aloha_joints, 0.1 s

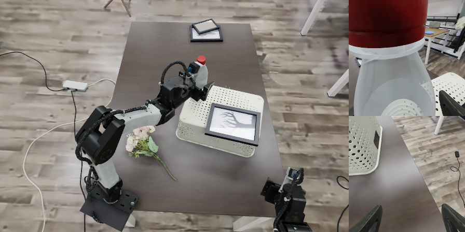R joints 17 48 12 -2 14 10, 266 -269 91, 81 0 -59, 1 -100 0, 80. L joints -20 98 60 33 1 0, 496 131 274, 93 -35 -8, -35 -94 0, 89. Camera -108 -9 929, 50 22 -84, 39 -92 -1
[-0.345, 1.705, 1.051, 0.575, 0.011, 0.005, 0.95, 0.303, 0.837, 0.215, -0.029, 0.240, 0.176, 0.85]

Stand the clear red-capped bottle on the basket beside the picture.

[-0.341, 1.676, 1.019, 0.578, 0.014, 0.004, 0.96, 0.303, 0.837, 0.215, -0.029, 0.240, 0.176, 0.85]
